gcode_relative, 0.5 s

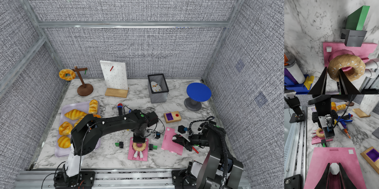R 172 -228 117, 28 80 -53, 95 -32 0, 20. L 196 -34 49, -2 0 -100, -100 8 2, 25. Camera -128 -44 878, 63 -1 -78, -1 -100 0

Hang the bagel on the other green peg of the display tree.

T1 G91 G1 X0.0 Y0.0 Z0.0 A0.0 B0.0 C0.0 S0.0
T2 G91 G1 X40.6 Y-4.1 Z18.7 A-15.1 B0.5 C13.0 S0.0
